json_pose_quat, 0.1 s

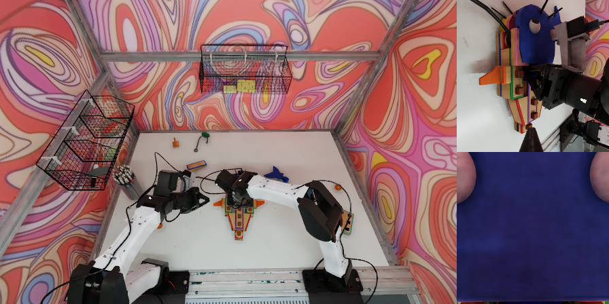R 291 13 45, 27 -2 -96, -7 -100 0, 31. L 248 143 154, 32 -73 -61, -2 -64 77, 0. Camera -116 69 891, 63 -1 -78, -1 -100 0
{"right": {"position": [0.291, 0.013, 0.045], "rotation": [0.007, 0.990, -0.032, 0.135], "gripper": 0.031}, "left": {"position": [0.248, 0.143, 0.154], "rotation": [0.418, 0.894, 0.062, 0.150], "gripper": 0.000}}

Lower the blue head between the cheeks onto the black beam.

{"right": {"position": [0.293, 0.017, 0.048], "rotation": [-0.001, 0.990, -0.034, 0.136], "gripper": 0.000}, "left": {"position": [0.247, 0.143, 0.154], "rotation": [0.417, 0.894, 0.061, 0.150]}}
